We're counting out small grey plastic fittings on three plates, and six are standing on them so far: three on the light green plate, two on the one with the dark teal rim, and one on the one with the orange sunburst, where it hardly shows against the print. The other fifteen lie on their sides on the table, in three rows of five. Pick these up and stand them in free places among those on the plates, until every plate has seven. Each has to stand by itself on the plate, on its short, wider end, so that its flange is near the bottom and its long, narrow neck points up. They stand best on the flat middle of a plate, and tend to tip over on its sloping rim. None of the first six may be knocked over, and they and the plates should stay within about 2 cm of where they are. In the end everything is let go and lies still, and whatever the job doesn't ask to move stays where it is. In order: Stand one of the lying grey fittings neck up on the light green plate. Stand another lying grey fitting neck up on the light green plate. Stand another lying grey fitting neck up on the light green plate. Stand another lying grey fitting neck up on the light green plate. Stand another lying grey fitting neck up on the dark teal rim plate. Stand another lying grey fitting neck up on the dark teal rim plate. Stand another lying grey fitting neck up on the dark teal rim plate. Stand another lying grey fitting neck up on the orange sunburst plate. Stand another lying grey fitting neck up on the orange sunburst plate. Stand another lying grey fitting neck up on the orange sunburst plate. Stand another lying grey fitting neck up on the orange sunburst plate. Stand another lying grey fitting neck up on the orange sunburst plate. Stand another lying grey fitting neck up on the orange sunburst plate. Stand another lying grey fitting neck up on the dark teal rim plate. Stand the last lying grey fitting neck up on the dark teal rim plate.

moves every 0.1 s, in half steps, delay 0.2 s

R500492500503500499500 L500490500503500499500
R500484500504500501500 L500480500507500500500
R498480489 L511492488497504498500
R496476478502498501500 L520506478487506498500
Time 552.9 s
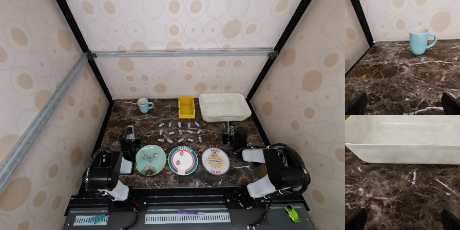C551 R588704375500549587600494503093 L436691369486517598599509513093

R486466456493496503500 L533506462477512494500
R475460441483494503500 L547510453467516492500
R460442428479490505500 L561500440462520491500
R450434421477488506500 L573494434458526490500
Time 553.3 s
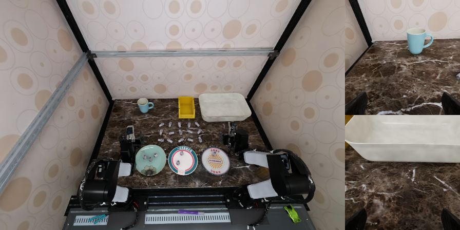C551 R588701371499550587600494504093 L439688366489520597599508510093

R447428419472486505500 L579496428449530493500
R446426416468486504500 L578498423440530495500
R447440407457484499500 L578510413427530500500
R451452398449482496500 L574520400415532507500
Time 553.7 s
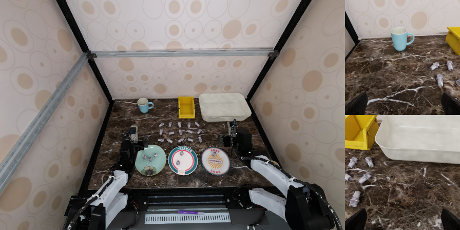C551 R579687361490555583599498513093 L450679358502530595600504496093

R452456401445480491500 L570512403409530512500
R451456405444480486500 L567498407407530518500
R453460424448482484500 L559492429415524521500
R461474441451484483500 L549492444424520522500
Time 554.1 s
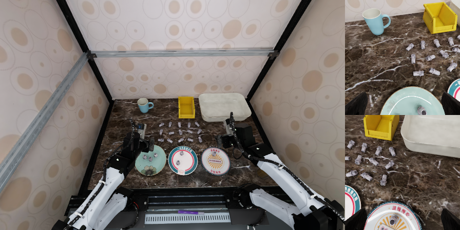C551 R568674349481569570597500526093 L463672348517558580598501478093

R479488464461492483500 L532504461440512519500
R488490479470498487500 L520498475458506515500
R496490485481500492500 L506498480474502509500
R501492488491502496500 L501502481484502506500
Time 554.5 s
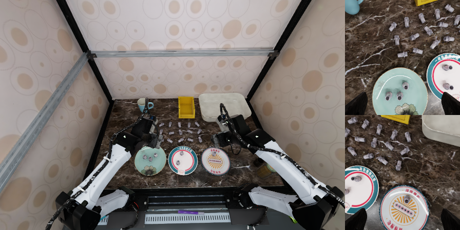C551 R560669344480583553594500535093 L473668345519582555595500467093

R505492489 L498504482488502504500
R503492492 L499500484492502502500
R502490494 L502498490
R501488496 L503496492
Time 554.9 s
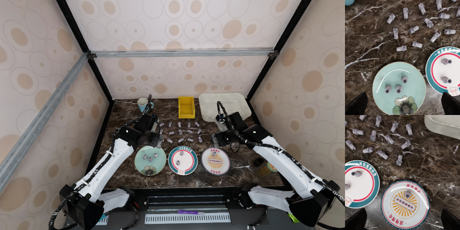C551 R560669343482586548594500535093 L474668344516586549594501467093

R499488497 L502496494
R500490500 L502498497
R500494500
hold
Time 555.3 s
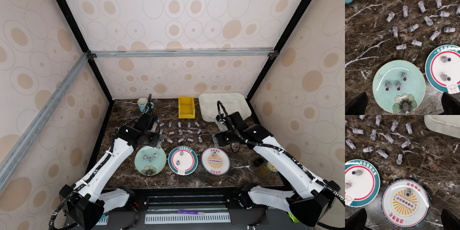C551 R560668342483586547594500535093 L474668343516587547594501467093

hold
hold
hold
R498498499496514509460
R497500498491530520460
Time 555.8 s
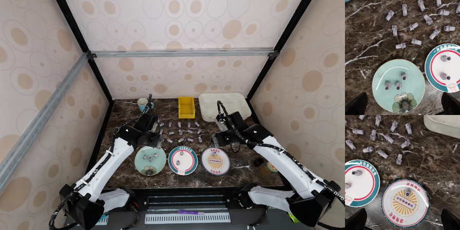C551 R560668342483587547594499535093 L474668343516587546594500466093

R490502498482550534465
R484504499473566542485
R459514510460584550492
R437530524448596554500
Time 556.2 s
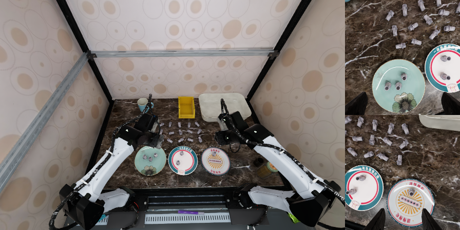C551 R560667342482587547598509520043 L474668343516587546594500466093

R403560545438596547500
R380580553432592538500
R371598559435586528500
R374608556439582521500
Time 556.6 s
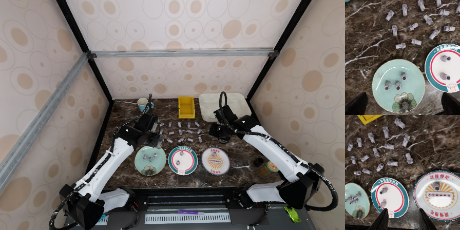C551 R549670349480592535592530474039 L474668343516587546594500466093

R386618548445576513500
R393624545451570507500
R413622534457560502500
R430618524461552500500
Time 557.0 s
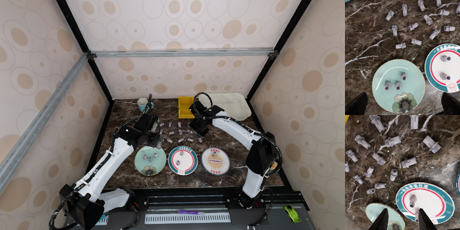C551 R530684360481597518574526438039 L474668343516587546594500466093

R459600510468540497500
R476582503473532496500
R493556493479520495500
R502536487483510496500
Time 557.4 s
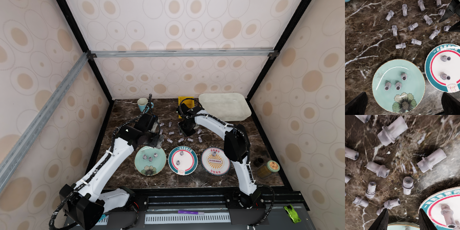C551 R516703368483598507553515417039 L474668343516587546594500466093

R507526483485504497500
R508524481488502496500
R507524483488500496500
R509524484489500495500
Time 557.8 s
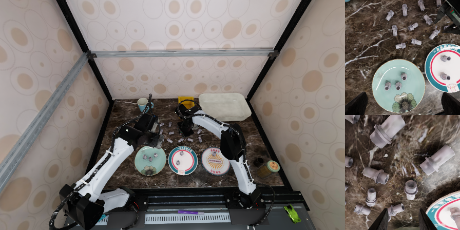C551 R514706369483599505548512413039 L474668343516587546594500466093

R509524484489500495500
R508520488492500497500
R505512493
R503504495
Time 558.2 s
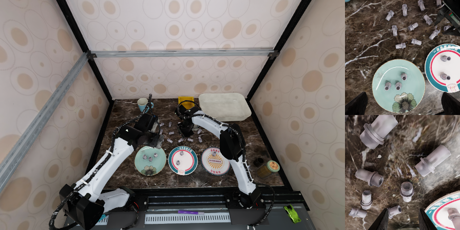C551 R515707368485599501548509412039 L474668343516587546594500466093

R504504498
R504504498
hold
hold
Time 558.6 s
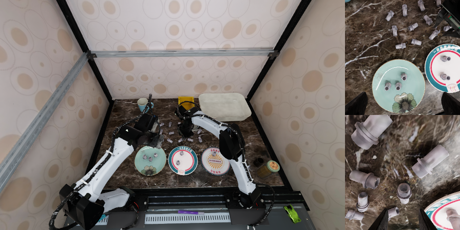C551 R515708367485599500548507412039 L474668343516587547594500466093

hold
hold
R501496503
R501508503498498499500
